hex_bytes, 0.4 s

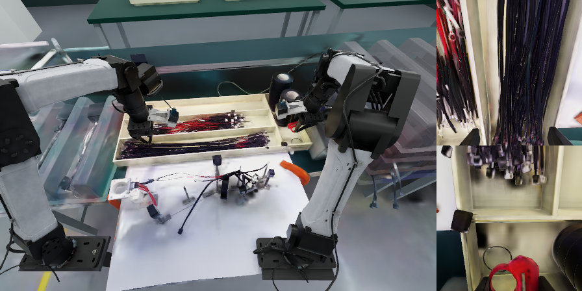R 280 511 463, -20 98 2, -10 -4 99, 42. L -242 505 412, -1 100 -1, 12 -1 -99, 60. Camera 607, 0 81 59, 100 0 0

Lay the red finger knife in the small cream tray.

7C17DC94E80780880598A7FD80B8097FB7F87FE5E2
